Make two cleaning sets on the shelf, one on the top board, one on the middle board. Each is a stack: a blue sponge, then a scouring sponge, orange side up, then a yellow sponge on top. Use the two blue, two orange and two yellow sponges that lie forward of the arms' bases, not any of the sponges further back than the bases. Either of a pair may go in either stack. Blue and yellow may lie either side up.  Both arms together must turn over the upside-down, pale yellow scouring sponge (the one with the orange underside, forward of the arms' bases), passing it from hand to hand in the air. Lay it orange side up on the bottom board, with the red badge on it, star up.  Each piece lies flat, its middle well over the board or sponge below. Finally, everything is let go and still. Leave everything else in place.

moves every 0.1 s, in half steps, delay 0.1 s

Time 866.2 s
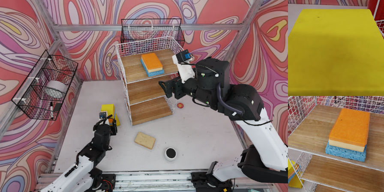C552 R527595344449537577583500555090 L453681346493538592600499508065

L505462455499486503490
L507470446498486504490
L519462436498490504490
L523452434501492502490
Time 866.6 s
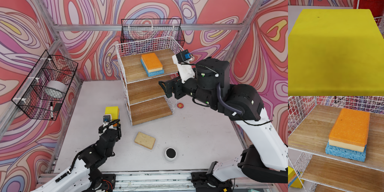C552 R527595344449537577583500555090 L460676338496538592600499504065

L514452435502490503490
L505460440503490505490
L506464445504492507490
L509464447505494508490
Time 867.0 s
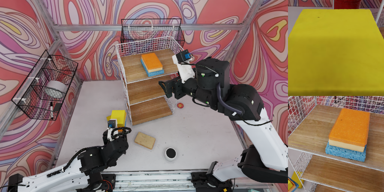C552 R527595344449537577583500555090 L470669327504539592600496497065

L505464455507494507490
L511456460509496506490
L516452464509498506490
L524448466510504505490
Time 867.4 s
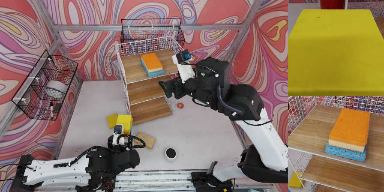C552 R527595344449537577583500555090 L479666319508542591600498492065

L510454478512500504490
L503456489513498506490
L505456497512498509490
L512454500514500508490
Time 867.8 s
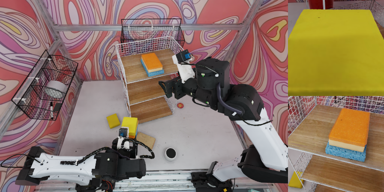C552 R527595344449537577583500555090 L485662314512542590599496489065

L510456501514500508490
L506460501514500508490
L510456505512498509490
L515452509512498509490
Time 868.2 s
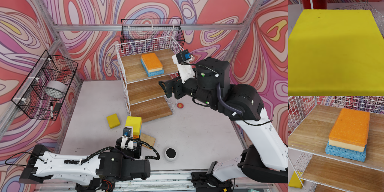C552 R527595344449537577583500555090 L490659313514542590599495487065

L508458509514498510490
L494470509514498510490
L485476507514498510490
L484476508512496509490
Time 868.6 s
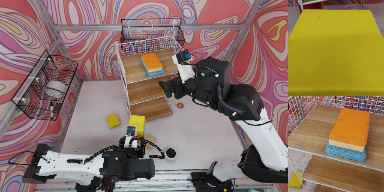C552 R527595344449537577583500555090 L493657313514542590599495486065

L484476508512496509490
L484476508512496509490
L484476508512496509490
L484476508512496509490
L484476508512496509490
L484476508512496509490
L484476508512496509490
L485478507512498509490
L487484506509498506490
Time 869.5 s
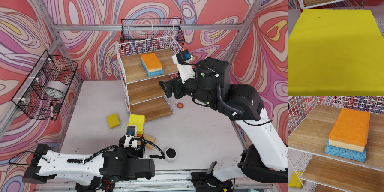C552 R527595344449537577583500555090 L493655314513540591599497487065

L490492504506498506490
L494494501
L496494500
L496496500
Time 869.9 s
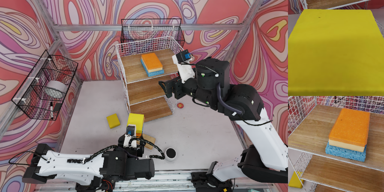C552 R527595344449537577583500555090 L492654314512538592599499488065

L494496501
L496496500
L496496500
L496496500
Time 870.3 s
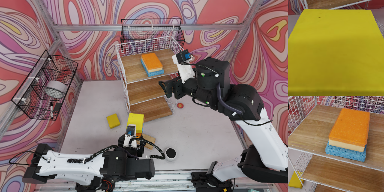C552 R527595344449537577583500555090 L492654314511538592599500488065

L497496502
L497496502
L497498502
L498496501
L506484506502496499490
L514472510502490499490
L525448522503486501490
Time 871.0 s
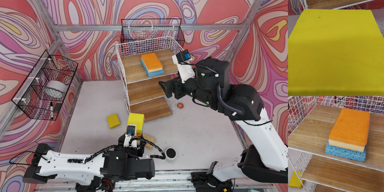C552 R527595344449537577583500555090 L493653314511538592599500488065

L528432534501482502490
L534410547502484503490
L538398554502486503490
L527460533501486509490
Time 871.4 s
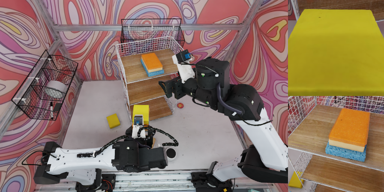C552 R527595344449537577583500555090 L501638321503537593600495499065

L514530508498484513490
L502574492498486515490
L501558521497478511490
L503526550500474504490
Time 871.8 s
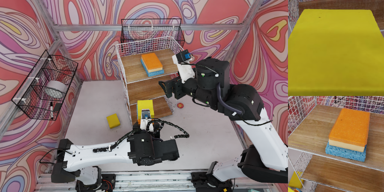C552 R527595344449537577583500555090 L505641323495538592600499506065

L504502568501472502490
L502484579503474501490
L501476577501480502490
L500472580500484504490
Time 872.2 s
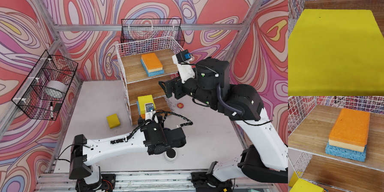C552 R527595344449537577583500555090 L507643334482538591598498520065

L502480560501490506490
L500490564500494507490
L497500570498496508490
L494500581499496506490
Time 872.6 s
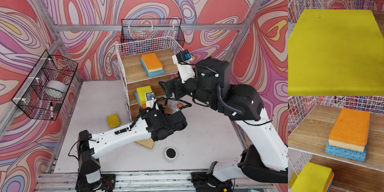C552 R527595344449537577583500555090 L506639345475537589596499527065

L498500569
L505512553
L510524543497504499490
L510534539494504499490
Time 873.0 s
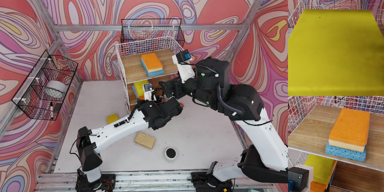C552 R527595344449537577583500555090 L504639356470535589595500531065

L505538535494504499490
L505536527493504497490
L509538518493506497490
L510534513493506497490
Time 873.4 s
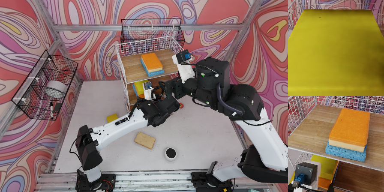C552 R527595344449537577583500555090 L503642361469535589595501532065

L509536511493506497490
L506534510495506496490
L505534511495504496490
L504528510495504496490
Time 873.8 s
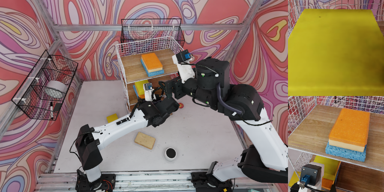C552 R527595344449537577583500555090 L503645362470535589595502532065

L504518507497504495490
L505516504497504495490
L504514502495506496490
L503512501495504496490
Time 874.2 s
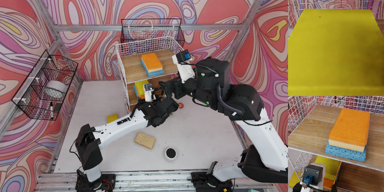C552 R527595344449537577583500555090 L504646363470535589595502532065

L503512501495504496490
L503512501495504496490
L503512501495504496490
L503512501495504496490
L503512501495504496490
L503512501495504496490
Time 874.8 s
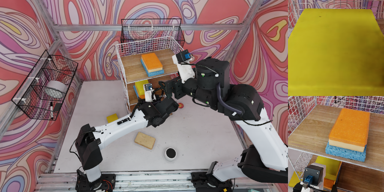C552 R527595344449537577583500555090 L504646363470535589595502531065

L500510500495504496490
L500506500
hold
L499494498
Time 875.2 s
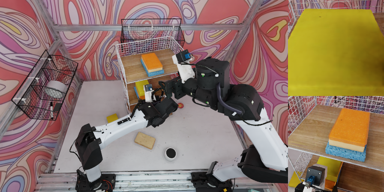C552 R527595344449537577583500555090 L504648363471537588595502530065

L499494498
L498494497
L496494498
L496494498
L496494498
L496492498
L496492498
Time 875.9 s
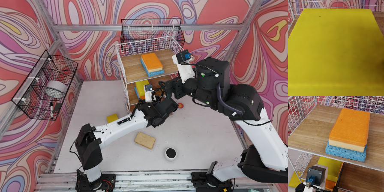C552 R527595344449537577583500555091 L504649363472538588595501530065

L496492498
L496492498
L496492498
L496492498
L496494498
L497496499
L499500498
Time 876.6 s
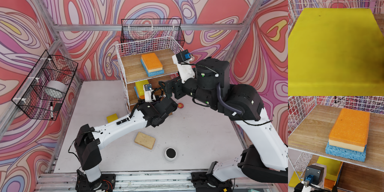C552 R527595344449537577583500555091 L504648363473538588596500529065

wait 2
L499506498
L499512498
L500510500
hold
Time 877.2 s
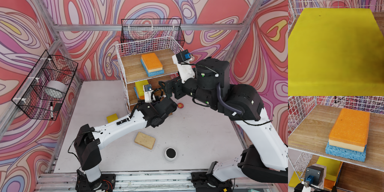C552 R527595344449537577583500555091 L504649363472538588596501529065

L500502500500500500527
L500502500500500500527
L500502500500500500518
hold
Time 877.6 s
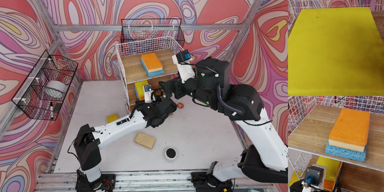C552 R527595344449537577583500555091 L504649363472538588596501529090

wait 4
L504492488
L509484476
L513472449
L519458429
L516462438
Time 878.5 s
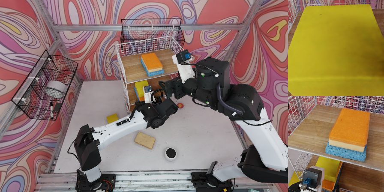C552 R527595344449537577583500555091 L506647358475540588596499528091

L485478438500506504500
L456496438495512508500
L448496438495516508500
L443490453493524500500
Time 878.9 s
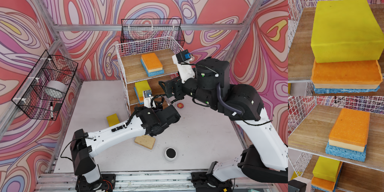C552 R527595344449537577583500555091 L503645349477541589597500525091

L443500472490532499500
L444516485487534501500
R496510498499498498500 L445516499487536501500
R495520496496496498500 L450514507488540503500
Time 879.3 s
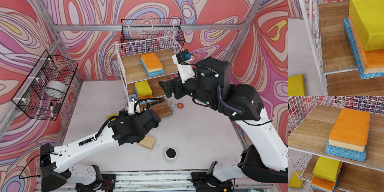C552 R527595344449537577583500555091 L488644343489544589599499513091

R491528494495496496500 L450518507488544503500
R496514490 L480512505490536504500
R496516486498492501500 L485504502494538501500
R495526480497490502500 L478504502494538501500
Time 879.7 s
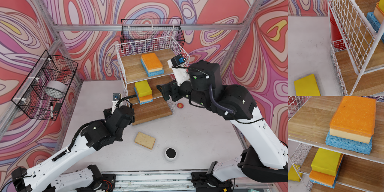C552 R525601345450543575583498556091 L475645343500549587600499500091

R491540478494486501500 L453508501494538501500
R487550475493484500500 L457498496498538501500
R481554474493482500500 L475496494500542500500
R479560473493480500500 L488500496498544501500
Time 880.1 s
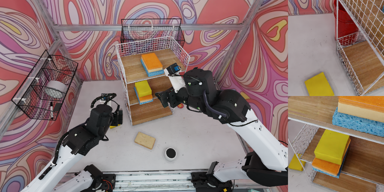C552 R524614343448550569580499561091 L461646342510551585599499489091

R484536477497484502500 L503502501498536501500
R481534477499482503500 L511500498500534500500
R480538475499482503500 L511502495499532498500
R479556470496480500500 L497502495499528498500
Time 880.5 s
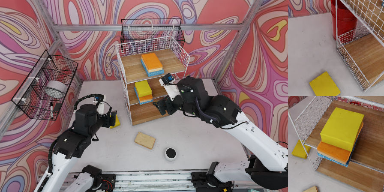C552 R521625340446556563575499566091 L457646341518551584598500478091

R482536476498484501500 L501500497499524498500
R482536478498482501500 L510500496499524498500
R481540477499482503500 L515502498499522498500
R481560474497480499500 L508500497499520498500
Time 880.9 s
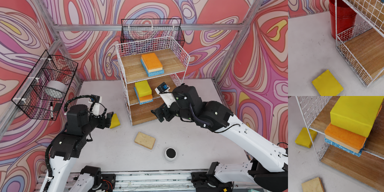C552 R519636338444560557571499571091 L454646340523552582596500473091

R484542477498484501500 L509498499501516497500
R482538478499482503500 L513498502501514497500
R480540479500482504500 L517496504501512497500
R480560475498480501500 L516498507501510497500
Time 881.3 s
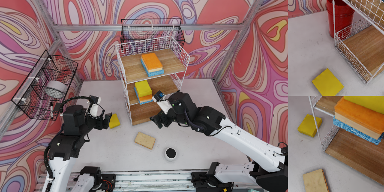C552 R517647336442564551566500575091 L453646339526552582595500470091

R484542477498482501500 L511498507501508497500
R482540478499482503500 L511498507501506497500
R479542478501480502500 L510498508501506497500
R480564475499478498500 L510496508501506497500
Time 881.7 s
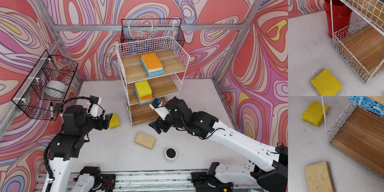C552 R516658334441567545561500580091 L453647339526552582595500469091

R484546477497482499500 L510496508500506496500
R479546478498482501500 L510498508500506496500
R476554477497480499500 L510496508501506497500
R476578473497478495500 L512496509
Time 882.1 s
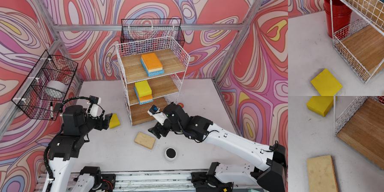C552 R514667331439569539555500584091 L453647339527552581595500469091

R481564477497482495500 L512496509
R482562478498482497500 L511498510
R480560479497482499500 L510496508
R479572478496480498500 L510496508
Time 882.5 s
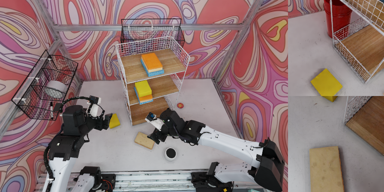C552 R513678329440572534549500587091 L453647339527552581595500469091

R482562478495484496500 L512496509
R484552482497486499500 L512498509
R484540486499488503500 L511496510
R487542487498490501500 L510496508
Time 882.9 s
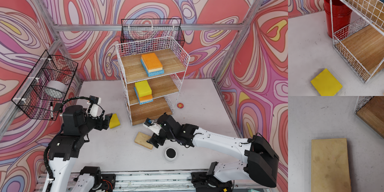C552 R512688327441575529544500590091 L453647339527552581595500469091

R489540486499490498500 L510496508
R490532487500492500500 L511496510
R492526486498492501500 L510496508
R494522490498494501500 L512496509
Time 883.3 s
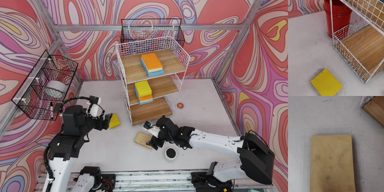C552 R511695326440575528542500591091 L453647339527552581595500469091

R495522489498494501500 L512496509
R495524489497494499500 L511496510
R497526488497494499500 L510496508
R497522488497494499500 L510496508
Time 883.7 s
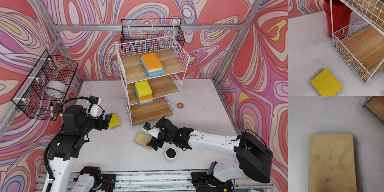C552 R510697326440575528542499591091 L453647339527552581595500469091

R499516487 L512496509
R497510488 L511496510
R497508488 L511496510
R499510487497496499500 L510496508
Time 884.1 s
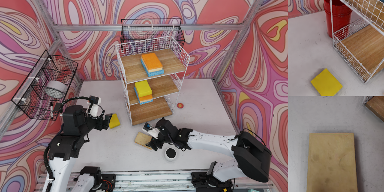C552 R510698326440575528542499591091 L453647339527552581595500469091

R499510487496496498500 L512496509
R500510486496496498500 L512496509
R500510488496496498500 L511496510
R500510488496496498500 L508496509
R500510488496496498500 L510496508
R500510488496496498500 L512496509
R500508488496496498500 L512496509
R501508490 L510496508
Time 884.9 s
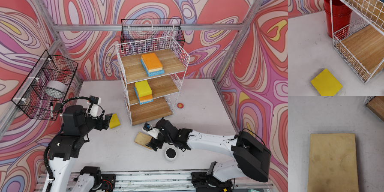C552 R510698326439575528541499591091 L453647339527552581595500469091

R502506492 L510496508
R503506493 L510496508
R503506493 L511496510
R503506493 L511496510
R503506493 L512496509
R503506493 L511496510
R503506493 L511496510
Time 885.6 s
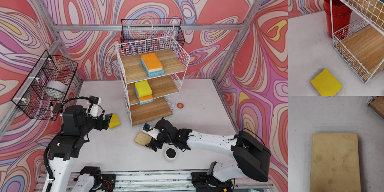C552 R510699325439575527540500592091 L453647339527552581595500469091

R504506495 L510496508
R504506495 L512496509
R502504496 L512496509
R503504498 L511496510
R503504498 L510496508
R503504498 L510496508
R503524498 L511496510
R505546497 L510496508
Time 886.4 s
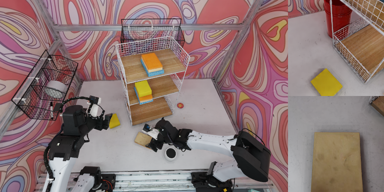C552 R510699325439575526540500592091 L453647339527552581595500469091

R503556498 L512496509
R497548502 L512496509
R486524508505500508500 L511496510
R482512513506500510500 L510496508
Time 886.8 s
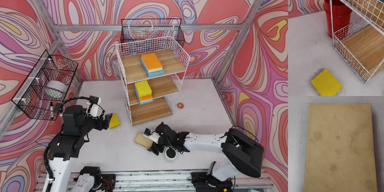C552 R513710323443579523540501592091 L453647339527552581595500469091

R482504513506500510500 L510496508
R486502511505500508500 L512496509
R489502509504500507500 L511496510
R491502508504500507500 L511496510
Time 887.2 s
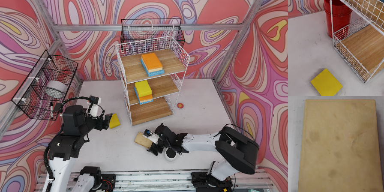C552 R512713323441577524539501592091 L453647339527552581595500469091

R493504507503500505500 L510496508
R494506506 L512496509
R496506505501502502460 L512496509
R499506503501502502460 L511496510
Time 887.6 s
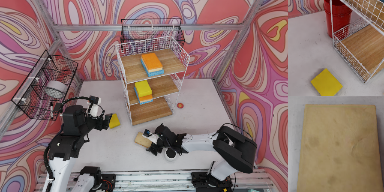C552 R510713324439576525539501592081 L453647339527552581595500469091

R504506502500502500474 L510496508
R504506502500502500491 L510496508
R504506502499502498491 L511496510
R504506502499502498491 L511496510
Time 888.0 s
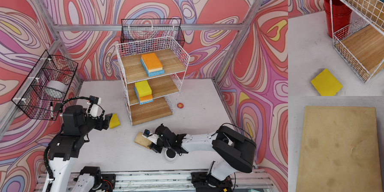C552 R510713324439575525539501592055 L453647339527552581595500469091

R504506502 L511496510
R504506502 L512496509
R504490502 L517494504496504493500
R502474503 L519492500493504488500
R501444502504498502490 L525488491486502481500
R499414503510496505490 L533478484484500475500
R494416506512496509490 L531470490490502476500
R488412507522490517490 L534470483484500470500
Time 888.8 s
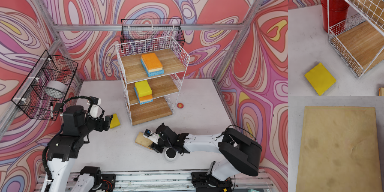C552 R511709323439575525538500593055 L455647336529555579595493470091

R490420504529484520490 L537472477475498464500
R493422500536480524490 L545468470471498457500
R492422498543476527490 L549468465469498453500
R486416500547476530490 L547472462465498451500
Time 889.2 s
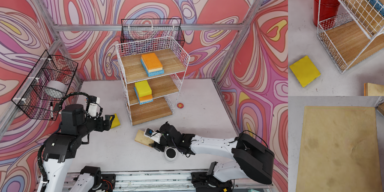C552 R511700322432568528531492595055 L458644332535558574594477474091

R482408502549476533490 L547474459462498451500
R480394503551478537490 L548472460462498451500
R480386503552478538490 L550472459460498452500
R481380500554478537490 L556472458460498452500
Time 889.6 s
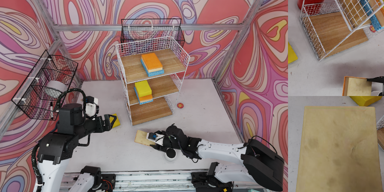C552 R511693321422554531521476595055 L463641326545561566587454483091

R483376499554478537490 L558472457460498452500
R487378498554480537490 L561472458459498453500
R492380498552480538490 L560470460459496453500
R493386497551480537490 L558468461459496453500
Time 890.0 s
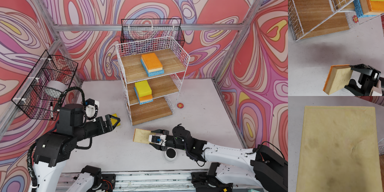C552 R509680319412536531515458590056 L469638319556561556576435495091

R494388494551480537490 L557470462459494453500
R495386492554478537490 L549468462459494453500
R498386489555478539490 L546464460459494453500
R500382488555478539490 L534462460459494453500
